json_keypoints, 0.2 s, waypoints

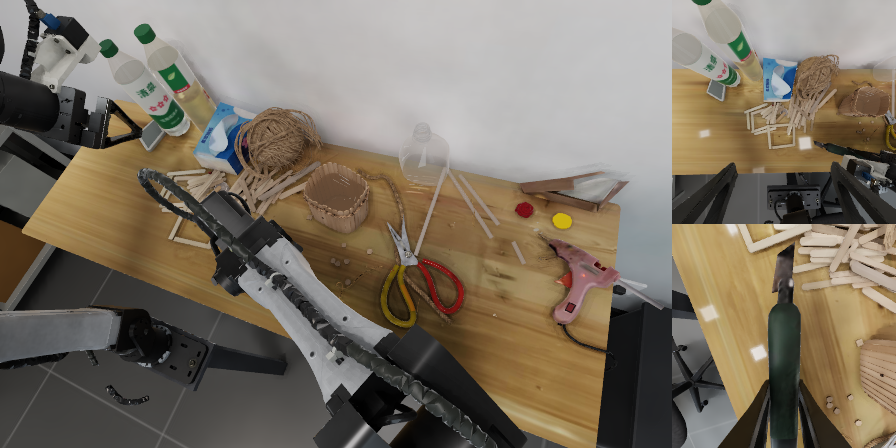R 198 132 70, 14 35 -93, 96 -28 4, 28. L 276 352 292, 44 -2 -90, 0 -100 1, 93. Camera 91 -140 651, 33 29 -90, 35 -92 -17
{"right": {"points": [181.1, 90.2, 181.1, 174.8, 138.8, 68.9, 221.2, 125.3, 70.9]}, "left": {"points": [223.0, 354.0, 399.9, 275.9, 295.6, 293.2, 276.4, 408.7, 291.5]}}

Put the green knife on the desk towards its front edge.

{"right": {"points": [186.8, 99.4, 131.1, 172.0, 141.6, 18.1, 210.3, 137.9, 18.2]}}
